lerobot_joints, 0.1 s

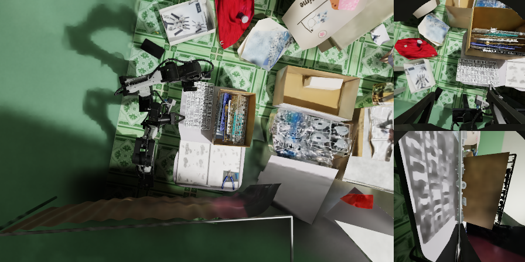R joints 79 107 40 14 66 -36, 213 78 60, 94 7 -32, 33 -3 94, 3. L joints 13 77 99 -84 6 11, 277 264 317, 48 0 -88, 0 -100 0, 94. Camera 199 19 1985, 5 -1 -100, 100 -1 5
{"right_j1.pos": 79.5, "right_j2.pos": 107.3, "right_j3.pos": 39.7, "right_j4.pos": 14.3, "right_j5.pos": 66.2, "right_j6.pos": -36.3, "right_grip.pos": 3, "left_j1.pos": 12.7, "left_j2.pos": 77.1, "left_j3.pos": 99.3, "left_j4.pos": -84.0, "left_j5.pos": 6.0, "left_j6.pos": 11.1, "left_grip.pos": 100}

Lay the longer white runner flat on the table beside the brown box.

{"right_j1.pos": 79.6, "right_j2.pos": 107.4, "right_j3.pos": 39.7, "right_j4.pos": 13.8, "right_j5.pos": 67.0, "right_j6.pos": -36.1, "right_grip.pos": 0, "left_j1.pos": 12.7, "left_j2.pos": 77.1, "left_j3.pos": 99.3, "left_j4.pos": -84.0, "left_j5.pos": 6.0, "left_j6.pos": 11.1, "left_grip.pos": 100}
